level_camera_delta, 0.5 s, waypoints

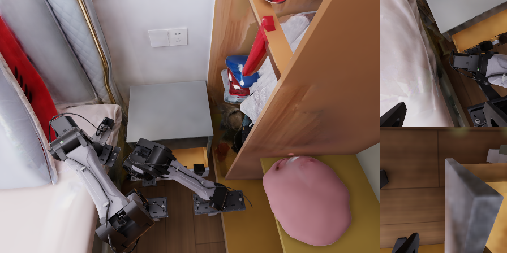R -221 1103 272, 3 100 7, -8 -7 99, 57. L -323 696 270, -3 95 33, 94 14 -32, 91. Camera 903, -1 88 47, 100 2 0

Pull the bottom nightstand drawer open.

R509490431483500501499 L500500500500500500501
